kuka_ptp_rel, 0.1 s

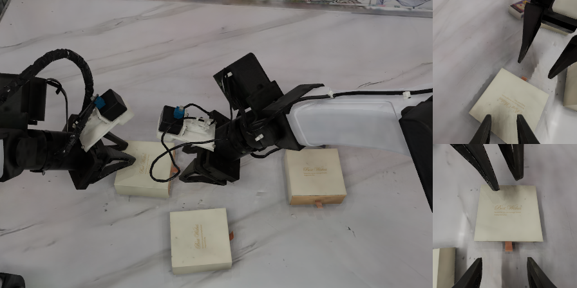R joints 44 114 71 -12 -30 -38, 277 83 56, -1 69 -72, 100 2 1, 52. L joints -1 77 28 -8 41 43, 275 190 75, 42 -66 -62, -84 -55 2, 31. Camera -111 9 707, 55 4 -83, 8 -100 1

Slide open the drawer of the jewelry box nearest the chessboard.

R: PTP_REL {A1 -0.03, A2 0.04, A3 0.00, A4 -0.06, A5 -0.04, A6 -0.04}
R: GRIP(46.9)
L: GRIP(30.4)
